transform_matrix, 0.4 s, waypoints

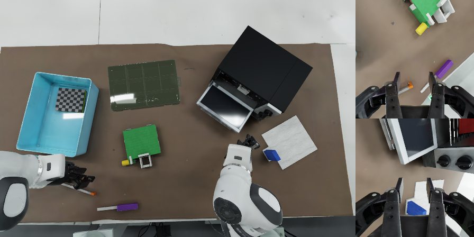R 478 -247 131, 51 -42 -75, 45 -62 65, 40. L 358 343 137, -18 -35 -92, -50 -77 39, 50. Camera 458 19 877, 14 -1 -99, -1 -100 1
right matrix: 0.732 0.448 0.514 0.478 0.669 -0.616 -0.415 -0.247 0.131 0.648 -0.751 0.131; gripper: 0.040
left matrix: 0.844 -0.505 -0.182 0.358 -0.535 -0.770 -0.348 0.343 0.036 0.391 -0.920 0.137; gripper: 0.050

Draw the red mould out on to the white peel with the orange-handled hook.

right matrix: 0.799 0.526 0.290 0.443 0.598 -0.746 -0.294 -0.306 0.062 0.408 -0.911 0.122
left matrix: 0.927 -0.266 -0.263 0.349 -0.351 -0.861 -0.367 0.393 -0.129 0.433 -0.892 0.144
